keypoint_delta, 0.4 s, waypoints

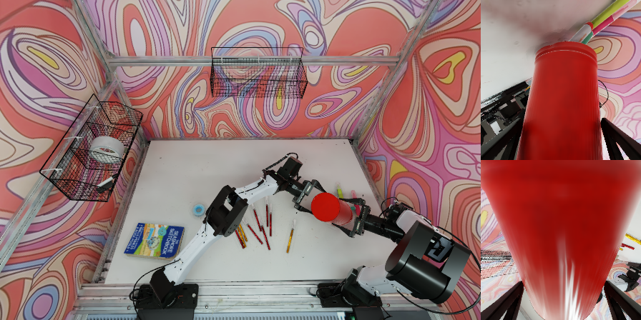R 365 742 362, -76 35 55, -34 51 -79, 90. L 313 778 419, 85 31 -43, 53 -51 68, 89. Camera 881, 0 77 63, 100 0 0

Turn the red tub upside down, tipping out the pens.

R501487500505495500501491511 L492470502498495495505491501
